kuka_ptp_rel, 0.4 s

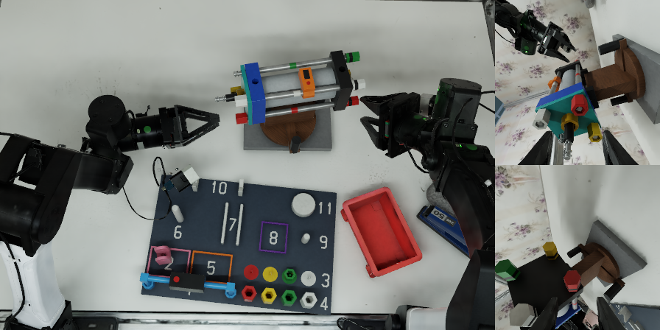R joints -5 88 52 -12 -37 76, 393 -244 145, 61 54 -57, -62 -11 -78, 35. L joints -16 121 48 70 63 110, 372 38 132, 19 -98 -1, 30 7 -95, 46. Camera -23 -23 990, 34 0 -94, 1 -100 1

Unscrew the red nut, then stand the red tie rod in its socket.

R: PTP_REL {A1 1.82, A2 1.31, A3 -1.10, A4 4.46, A5 2.26, A6 1.58}
R: GRIP(35.6)
L: PTP_REL {A1 -1.62, A2 1.40, A3 1.57, A4 0.15, A5 -1.08, A6 2.74}
L: GRIP(46.0)
